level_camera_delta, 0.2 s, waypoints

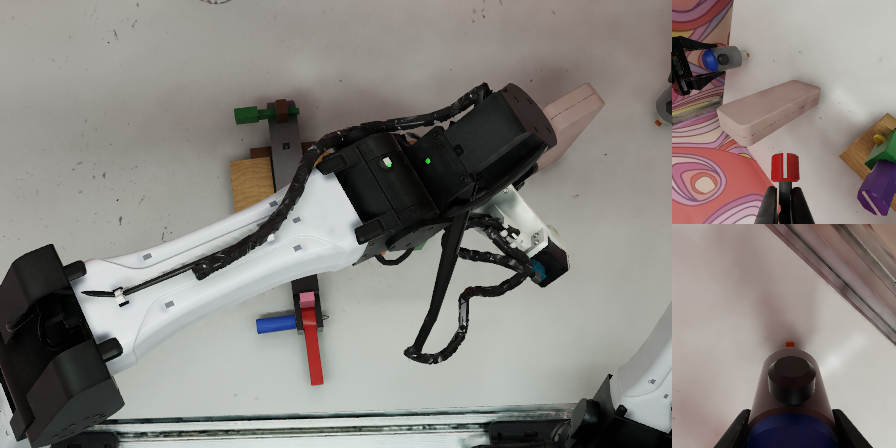R 465 774 427, -1 100 -1, 67 0 -74, 50. L 189 661 275, 54 72 43, -61 69 -40, 7. Camera 854, 4 95 31, 100 -4 0

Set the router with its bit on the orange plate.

R500500500500500500457 L492539463528513541493
